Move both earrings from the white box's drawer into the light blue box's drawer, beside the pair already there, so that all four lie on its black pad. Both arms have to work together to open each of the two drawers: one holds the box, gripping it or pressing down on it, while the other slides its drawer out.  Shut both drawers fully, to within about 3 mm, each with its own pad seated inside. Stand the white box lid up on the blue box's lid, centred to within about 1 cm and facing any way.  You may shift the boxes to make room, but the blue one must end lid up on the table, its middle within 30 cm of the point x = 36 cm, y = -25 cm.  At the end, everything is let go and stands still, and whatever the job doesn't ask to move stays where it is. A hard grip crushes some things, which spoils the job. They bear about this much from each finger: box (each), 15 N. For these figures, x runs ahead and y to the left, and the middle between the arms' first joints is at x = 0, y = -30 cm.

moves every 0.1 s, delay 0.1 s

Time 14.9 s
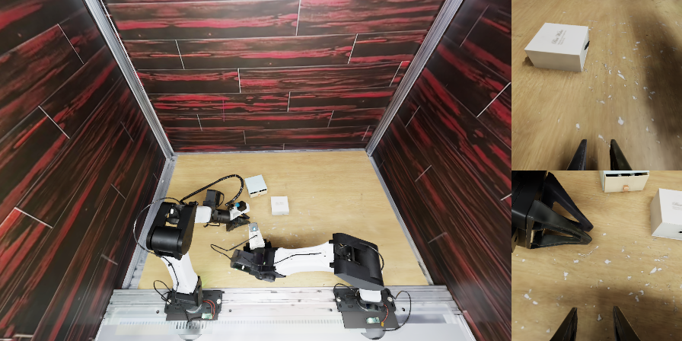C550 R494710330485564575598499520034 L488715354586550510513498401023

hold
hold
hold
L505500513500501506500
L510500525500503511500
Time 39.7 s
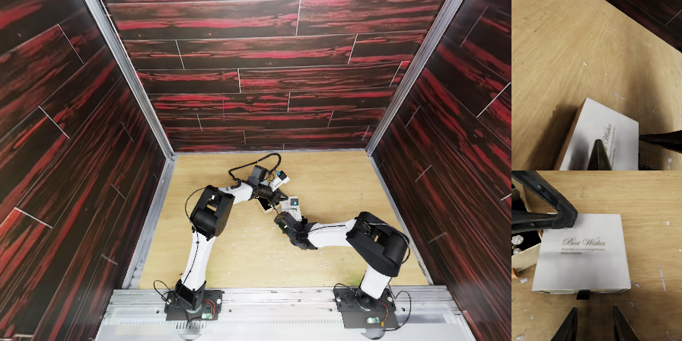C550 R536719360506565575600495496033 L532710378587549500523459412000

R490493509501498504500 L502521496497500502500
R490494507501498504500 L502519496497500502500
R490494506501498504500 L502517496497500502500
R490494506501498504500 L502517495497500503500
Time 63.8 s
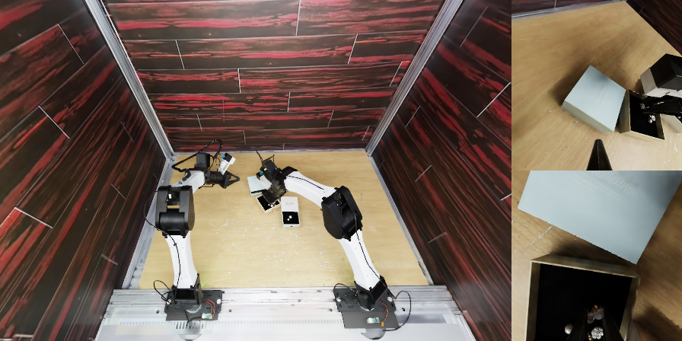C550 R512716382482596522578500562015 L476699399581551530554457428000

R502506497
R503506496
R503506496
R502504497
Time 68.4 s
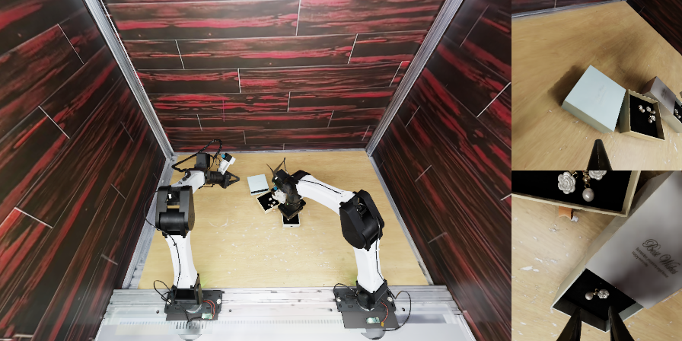C550 R533711357500600498578501562027 L476699399581551530554457428000

R503498499
R503502498
R502502498
R502502499
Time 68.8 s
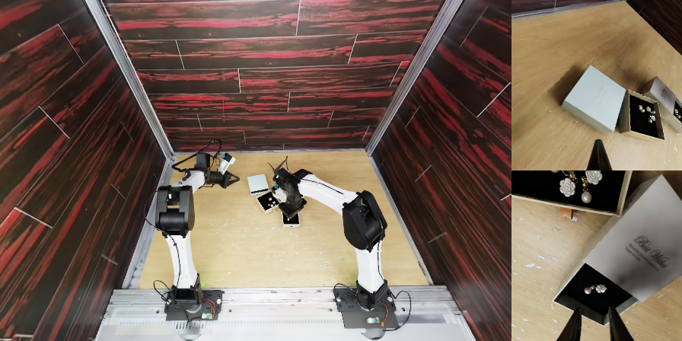C550 R533710356500600499578501562027 L476699399581551530554457428000

R501502499
R501502500
R501502500
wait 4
R500507500500501500505
R500512500500501500505
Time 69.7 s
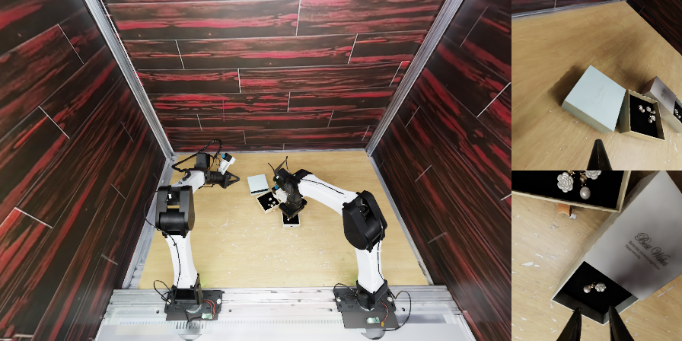C550 R534710356501600498578501562028 L476699399581551530554457428000

R499515501
R497514503
R496510505
R496511505
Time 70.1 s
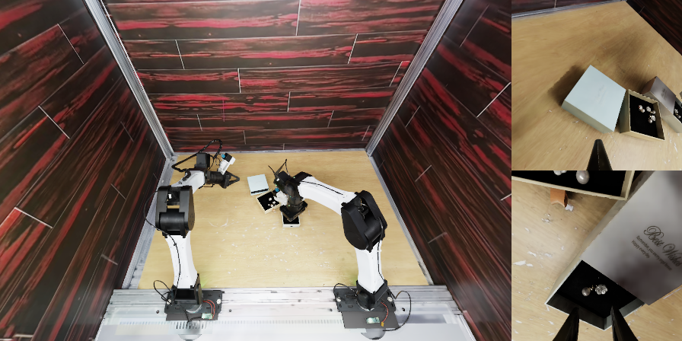C550 R534713355501600497578501562031 L476699399581551530554457428000

R497512504
R498514503
R498515503
R497513504
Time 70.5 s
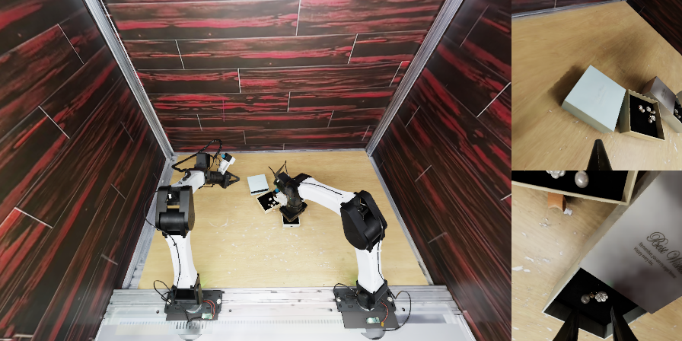C550 R534715355501600498578501562031 L476699399581551530554457428000

R497512503
R498510503
R498509502
R498509502
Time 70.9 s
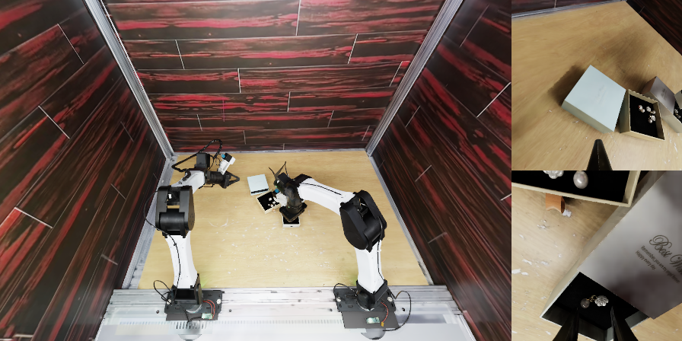C550 R534716355500600498578501562031 L476699399581551530554457428000

R498509502
R499507502
R499504501
hold
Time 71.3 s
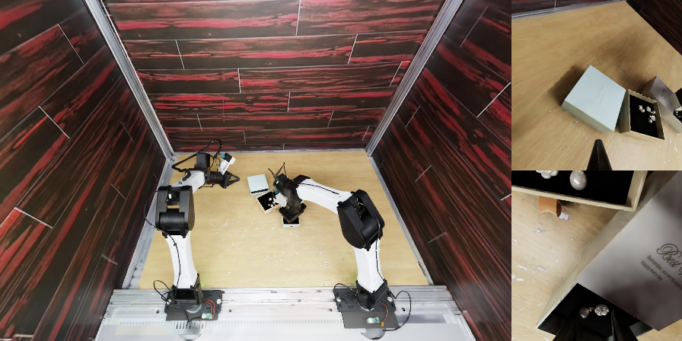C550 R534718356501600498578501562031 L476699399581551530554457428000

hold
R500500500500500500495
R500500500500500500495
R500500500500500500495
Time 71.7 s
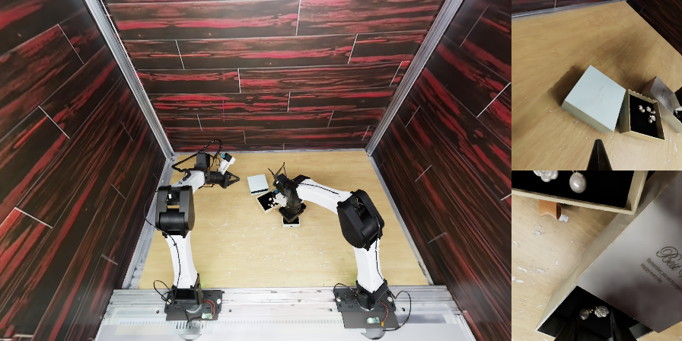C550 R534718356501600498579501562027 L476699399581551530554457428000

R500500500500500500495
R500500500500500500495
R500500500500500500495
R500500500500500500495
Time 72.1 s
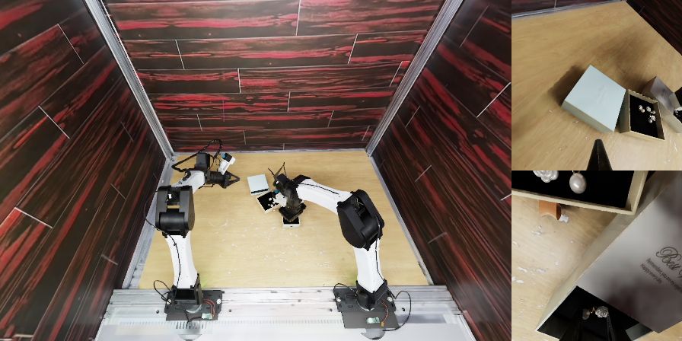C550 R534718356501600498579501562023 L476699399581551530554457428000

R500500500500500500495
R500500500500500500509
hold
hold
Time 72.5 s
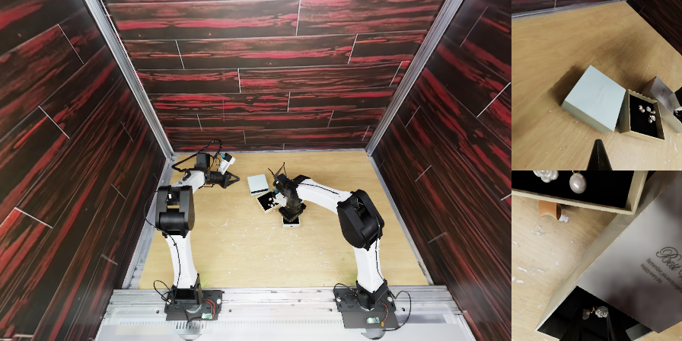C550 R534718356501600498579501562023 L476699399581551530554457428000

hold
R500493500
R500486500
R499475501
R498465502
R488462509502496503500
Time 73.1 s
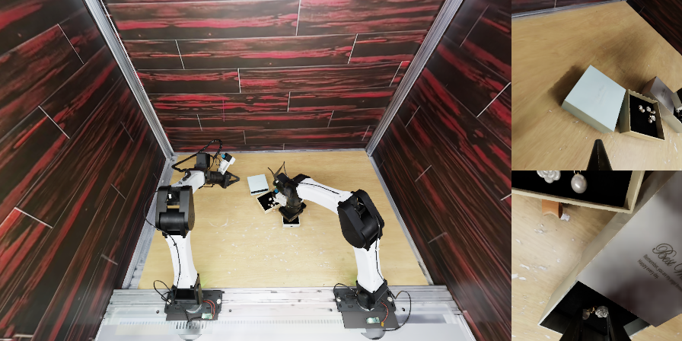C550 R533715356501600498579501562023 L476699399581551530554457428000

R480463514502492504500
R473471518503486507500
R470483518502480507500
R472494514501476507500
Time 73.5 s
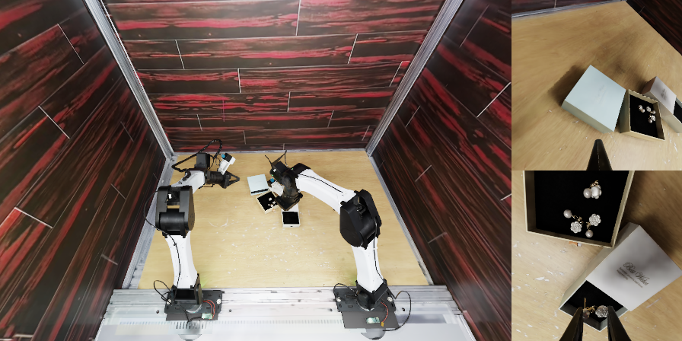C550 R527705365495600505574501567023 L476699399581551530554457428000

R471496513502474508500
R469494514504474510500
R466492516506473511500
R464493518507474512500
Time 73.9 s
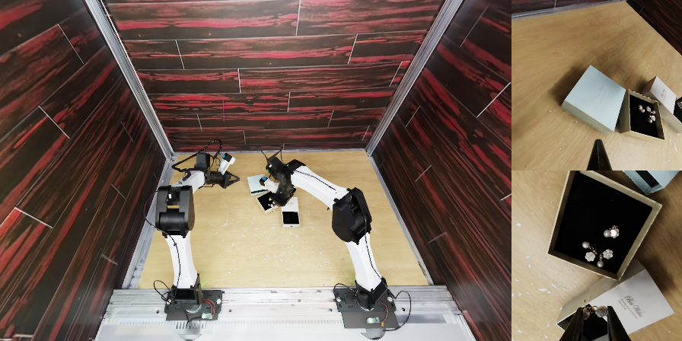C550 R520706370488599505558503581023 L476699399581551530554457428000

R464495518507476511500
R467496515506479510500
R472499512505483508500
R476500508504487507500
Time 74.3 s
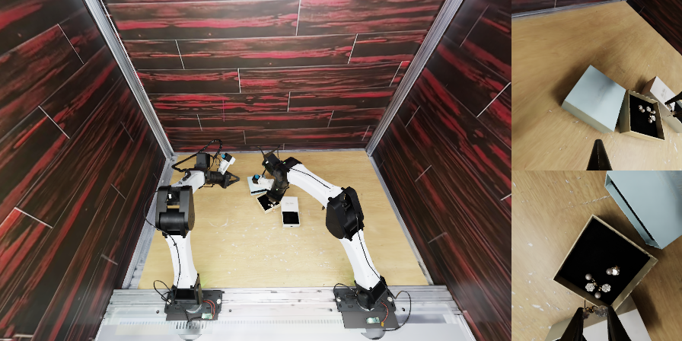C550 R513707376481598507543502590023 L476699399581551530554457428000

R479501506503490506500
R480500505503492505500
R480499505503493505500
R480499504502493505500
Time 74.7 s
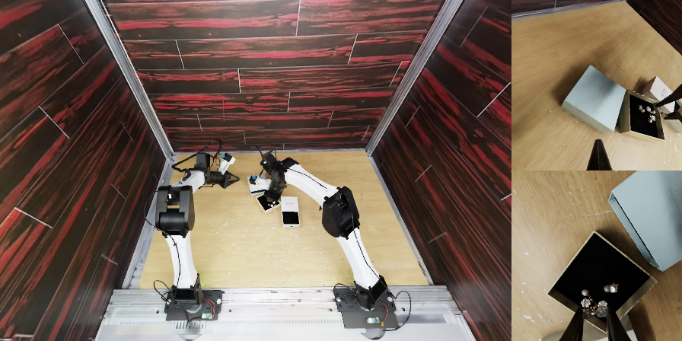C550 R511709378479598507538501592023 L476699399581551530554457428000

R481499504502493505500
R482499504502493505500
R485497501502494505500
R486495500502495505500
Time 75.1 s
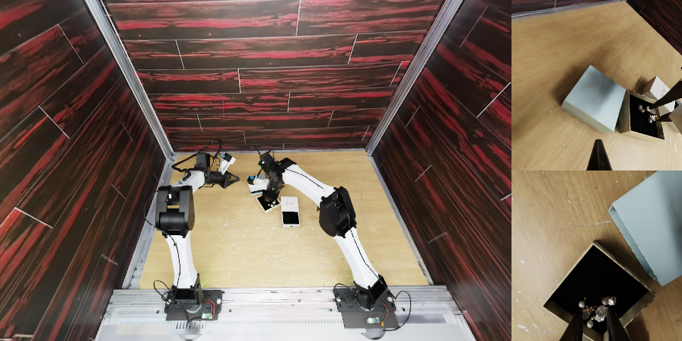C550 R509711379478597507536501593023 L476699399581551530554457428000

R487494500502495505500
R488494499501496504500
R489494498501496504500
R489495498501496504500
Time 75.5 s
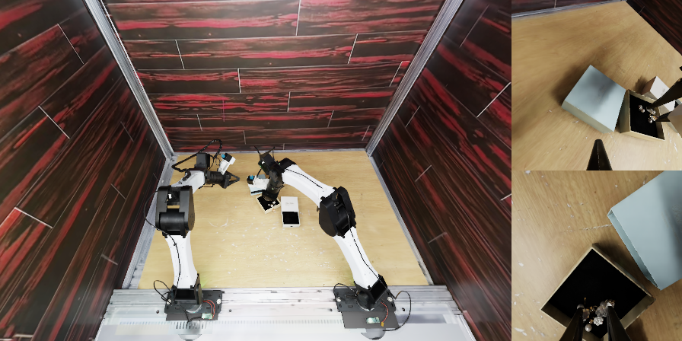C550 R508711379477597508535501594023 L476699399581551530554457428000

R490495498501496504500
R492495499501497503500
R496496500
R499496501
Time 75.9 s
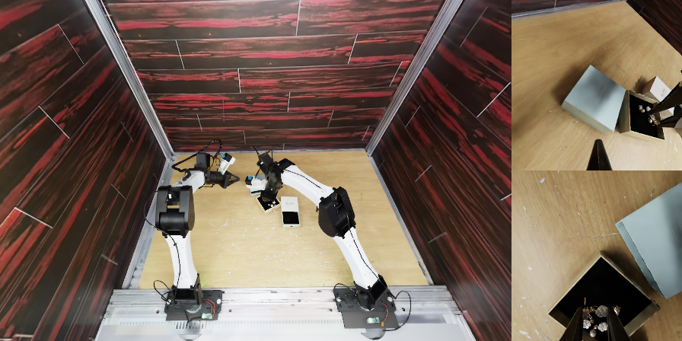C550 R506710378474596507532502595023 L476699399581551530554457428000

R500497502
R500497502
R500497502
hold
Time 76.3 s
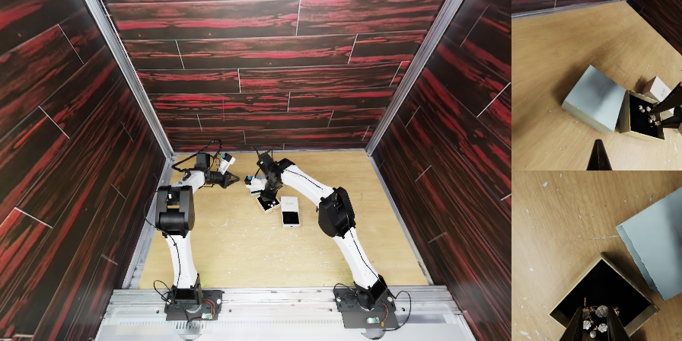C550 R505710379473596508532501595023 L476699399581551530554457428000

hold
R502501499
R502501499
R502501499
R502501499
R502501499
R502501499
R501501499
R502508499
R502514499
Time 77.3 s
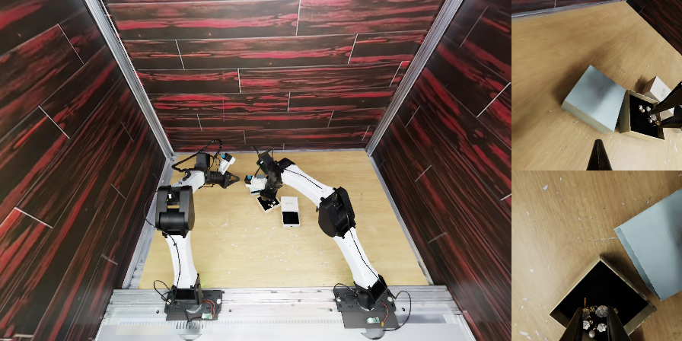C550 R505709379473596508532501595023 L476699399581551530554457428000

R502517500
R500513502
R498507504
R497507504502501501500
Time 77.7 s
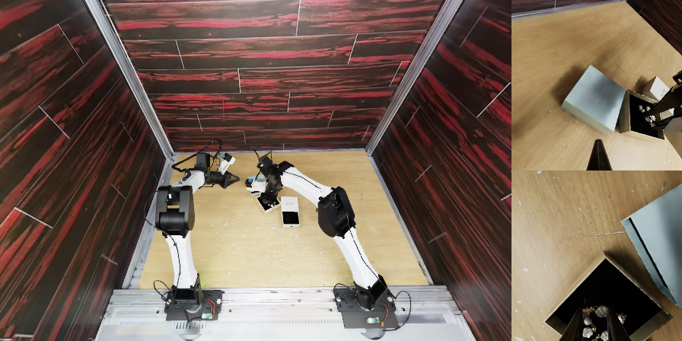C550 R506714378474596506532502595023 L476699399581551530554457428000

R498507503
R499509503
R500510502
R499510502
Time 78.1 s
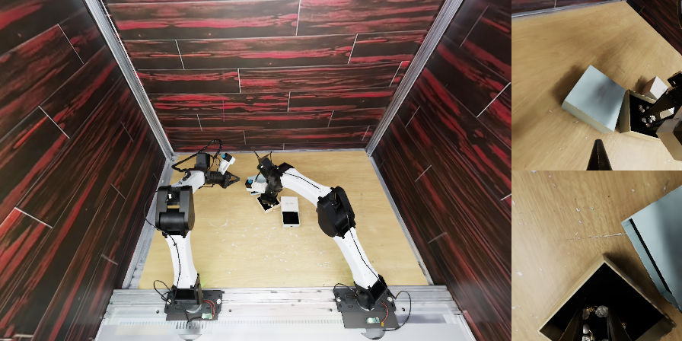C550 R506716378474596507532502595023 L476699399581551530554457428000

R499507503
R499504503
R500503503
R500503502
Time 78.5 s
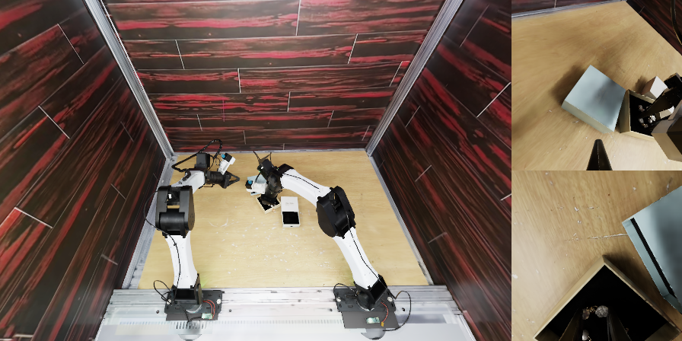C550 R505717378473596508532501595023 L476699399581551530554457428000

R500503501
R500503501
R500504501
R501503501
R501503501
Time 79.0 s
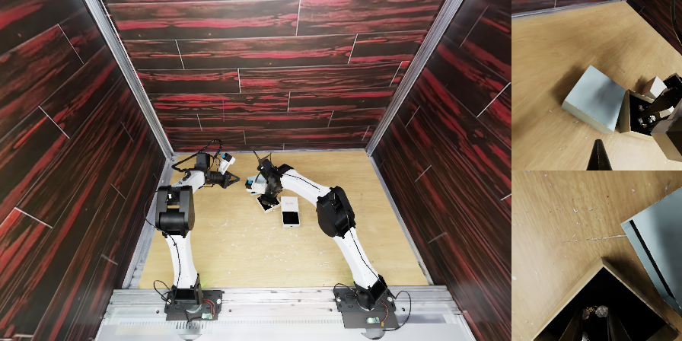C550 R505718379473596508532501595023 L476699399581551530554457428000

R501503500
hold
R501502500
hold
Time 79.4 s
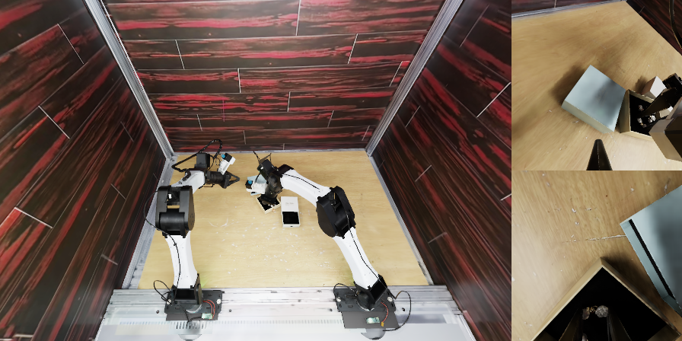C550 R505718379473596508532501595023 L476699399581551530554457428000

hold
R500501500499500500514
R500501500499500500509
hold
hold
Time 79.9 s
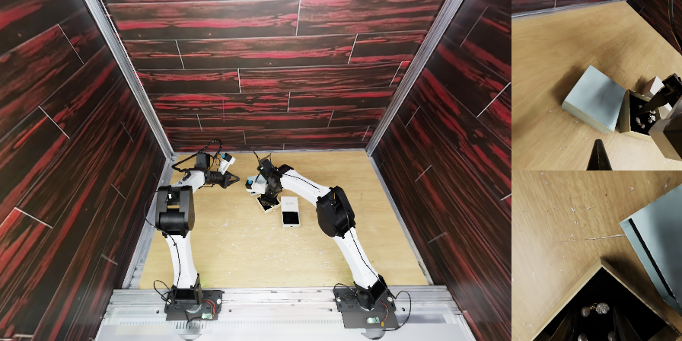C550 R505718379474596508532501595033 L476699399581551530554457428000

hold
R499498500
R499498500
R499498500
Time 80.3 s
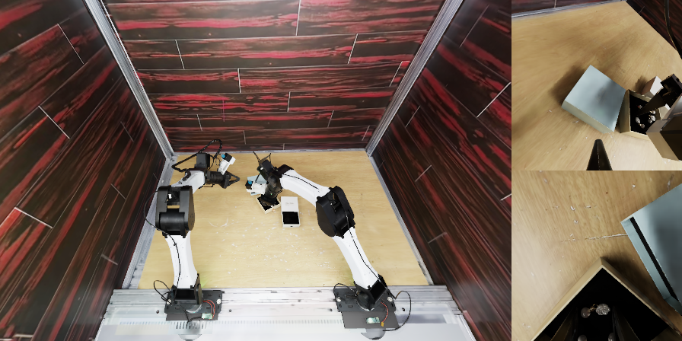C550 R505719379474596508532501595033 L476699399581551530554457428000

hold
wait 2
R499492499
R499485499
R499476500
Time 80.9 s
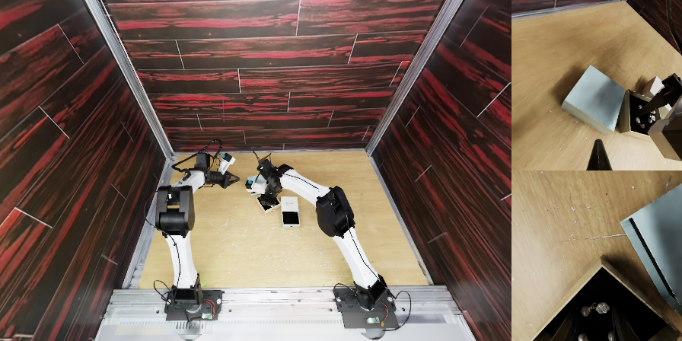C550 R505717379474596508532501595033 L476699399581551530554457428000

R500471499
R502477498500507500500 L504501503
R504486497500514500500 L509501506
R507492498501520500500 L513502510501503498500
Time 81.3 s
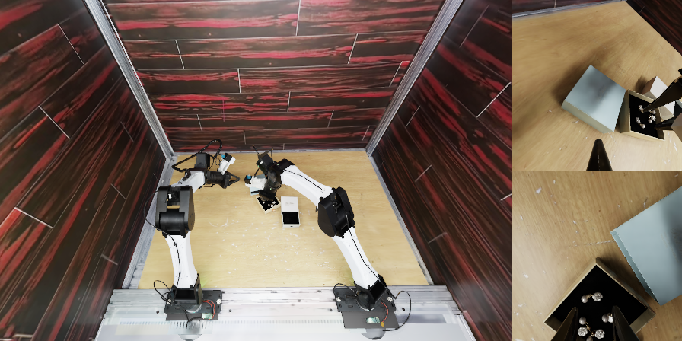C550 R505711380473596509537502593033 L476699399581551530554456428000

R507490501504523500500 L517502514502506497500
R503482505508525503500 L518500516503508496500
R499475509511525505500 L519498513503510494500
R499474511511526506500 L519498509503511493500
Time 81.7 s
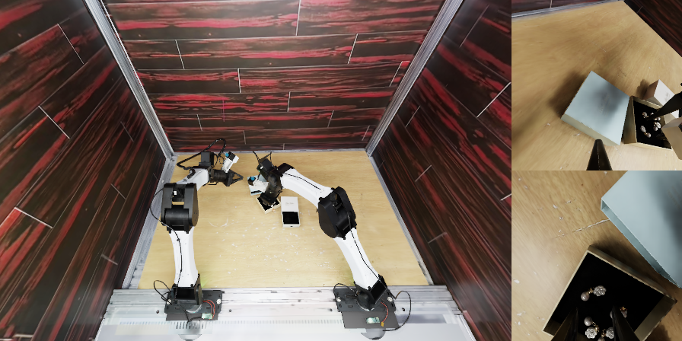C550 R508715378479597512556502583033 L481701404583549526550456425000

R499476513512527507500 L519499507503512492500
R501479512511525507500 L518500505502511492500
R501481511510522506500 L517500504502510493500
R499479511510519506500 L515499502502509494500
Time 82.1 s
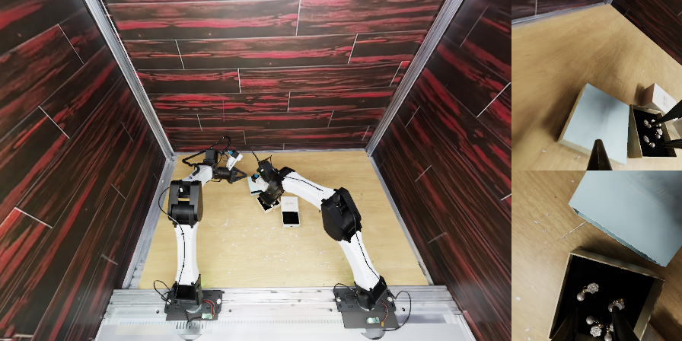C550 R508715378480596521574501568033 L485703407588543520540454421000

R498478511510514505500 L511497501502507495500
R499478509510512505500 L509499500502505496500
R500479508510511505500 L507501500501504497500
R501479508509511505500 L507503501502504497500
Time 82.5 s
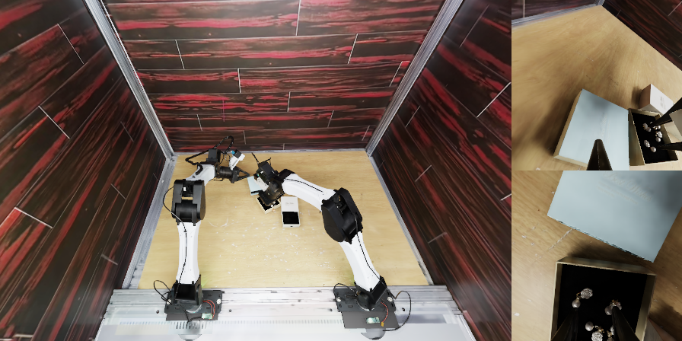C550 R508715379481595526582500558033 L487703408590540516535453419000

R500479509509511505500 L508504502502504497500
R499479509509510505500 L508504502502504497500
R499479507509507504500 L506500502503503498500
R499478506508505503500 L505497502503503498500
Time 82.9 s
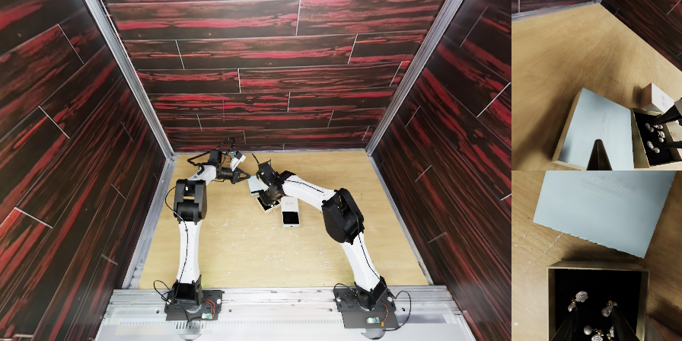C550 R509716380482594529586501550033 L489706408591539514533452419000

R498477506508503503500 L504495501503502498500
R499477506508502503500 L504495501503502498500
R499477506508501503500 L503495501503502498500
R498480505507501502500 L503496501503502498500
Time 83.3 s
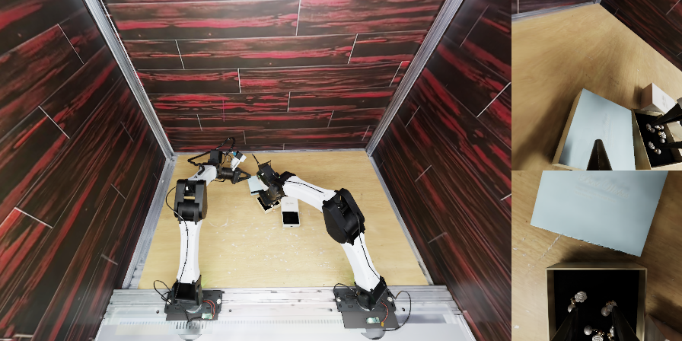C550 R509713380481593532587501549033 L489706409591539514533452418000

R498486504505500502500 L503496501502502499500
R499497502 L502497501
R501504500 L502499501
R502506499 L500501499
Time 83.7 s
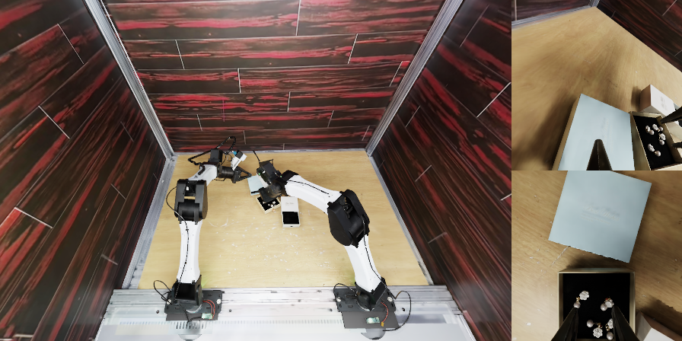C550 R508709382479591537587500549033 L490704409592537514531455416000

R502505499 L499503498
R501504499 L499502499
R501503500
R501502500
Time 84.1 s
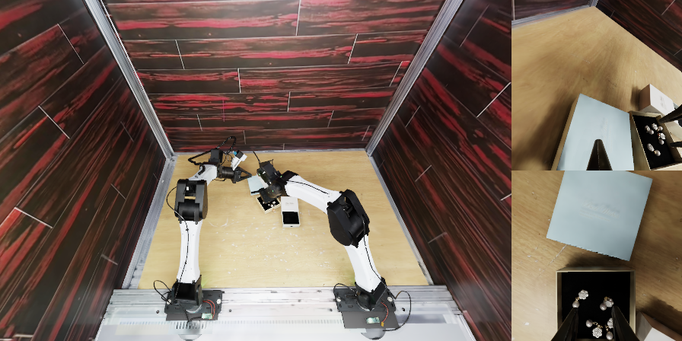C550 R508709382480591537587500549033 L490705409592537513531454417000

R501502500
R500502500
R500502500
R500502500
hold
R500502499
R500502499
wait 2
R500504500499500499540
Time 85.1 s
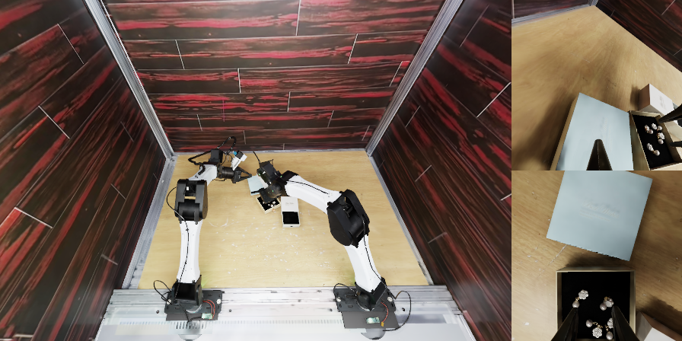C550 R508709382480591537587500549033 L490705409592537513531454417000

R500507500499500499540
R500509500499500499540
R500511500499500499522
R500513501499500499512
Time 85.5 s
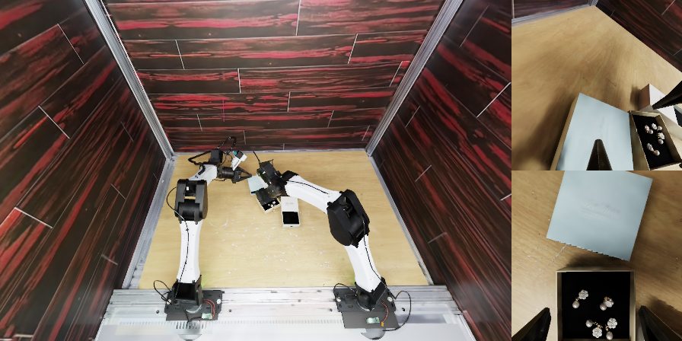C550 R508709382480591537587500549092 L490705409592537513531454417000

R501515501
R501514500
R500512500
R500510500
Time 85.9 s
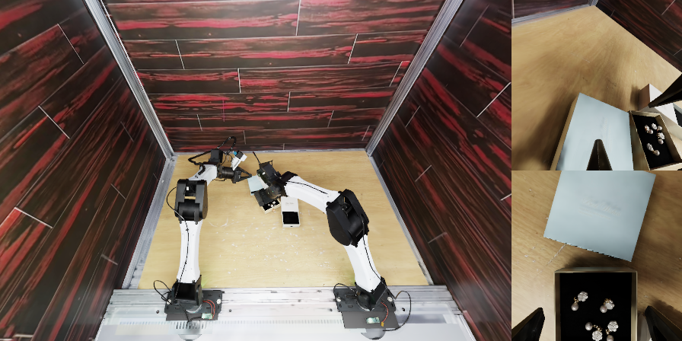C550 R508711382480591536587500549093 L490705409592537513531454417000

R500509500
R500508500
R500508500
R501508500
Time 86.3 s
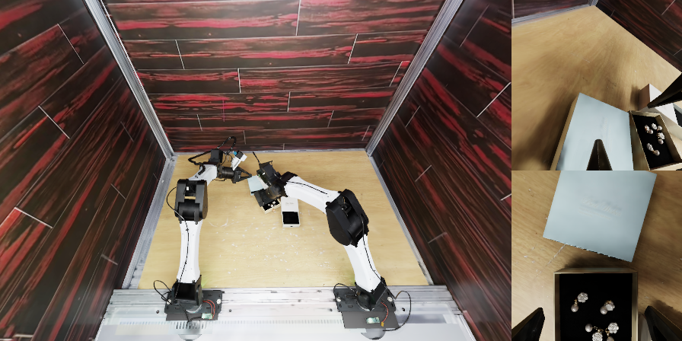C550 R508712382480591536587500549093 L490705409592537513531454417000

R500506500
R500503499
hold
hold
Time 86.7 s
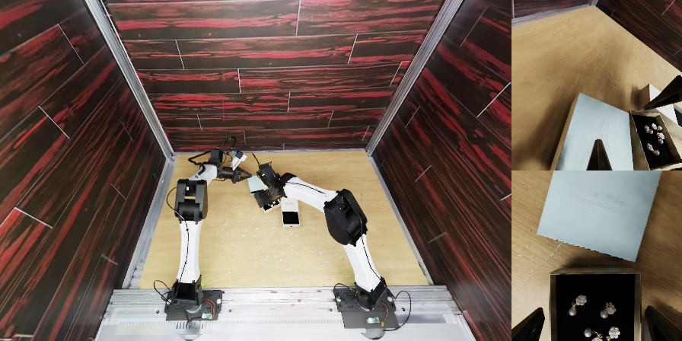C550 R508714382480591536587500549093 L490705409592537513531454417000

R500498501
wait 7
R500501500
R500504500
R500507500
R500510500
R501510499
R500511500
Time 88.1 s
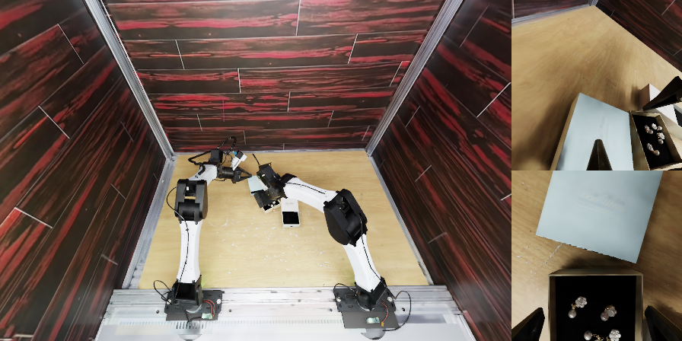C550 R508714382480591536587500549093 L490705409592537513531454417000

R500513500
R500512500
R501514499
R501514499
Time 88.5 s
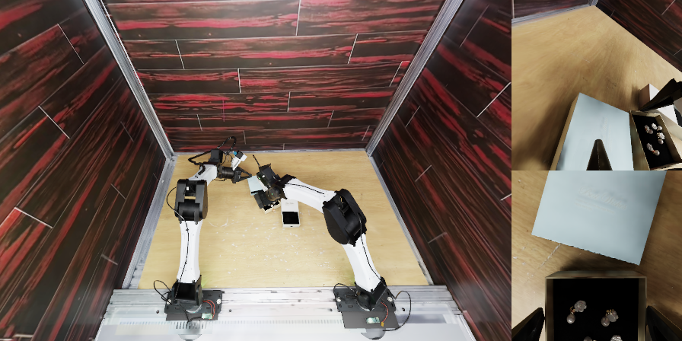C550 R508716382480591536587500549093 L490705409592537513531454417000

R501512499
R501510499
R501507499
R501506499
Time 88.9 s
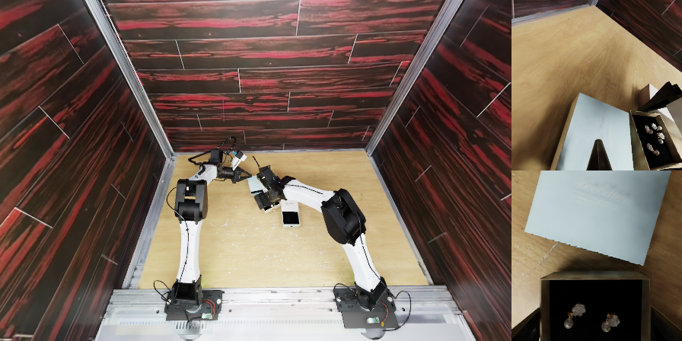C550 R508718382480591536587500549093 L490705409592537513531454417000

R501506499
R501506499
R501506499
R501504499
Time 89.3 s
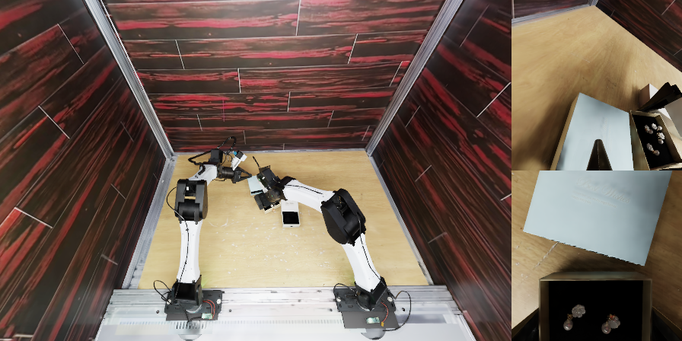C550 R508719382480591536587500549093 L490705409592537513531454417000

R501502500
hold
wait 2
R499500500501500501495
R500500500501500501495
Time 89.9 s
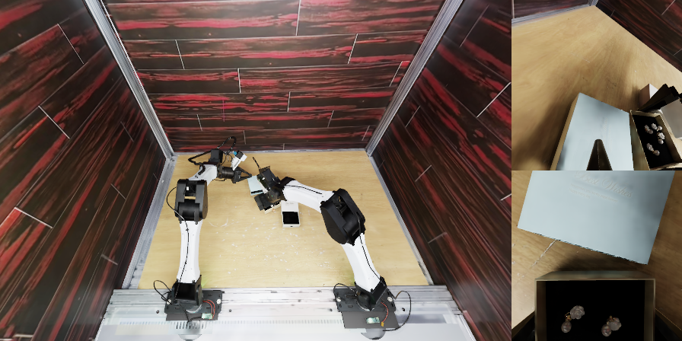C550 R508719382480591536587500549091 L490705409592537513531454417000

R500500500500500500495
R500498500500500500495
R500497499500500500495
R500497500
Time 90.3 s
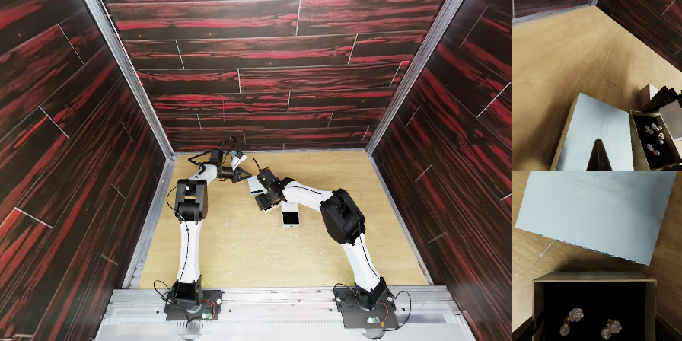C550 R508720382480591536587500549087 L490705409592537513531454417000

R500497500500500500508
R500497500
R500498500
R500498500
